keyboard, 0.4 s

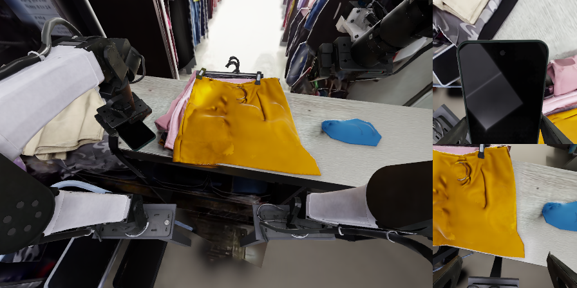R 274 253 355, -2 89 46, 100 1 2, 92. L -259 398 325, -28 95 17, 67 6 74, 78. Camera 552, 0 84 55, 100 0 0

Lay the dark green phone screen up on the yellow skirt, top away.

L> d52 f2 w26 e8 x41
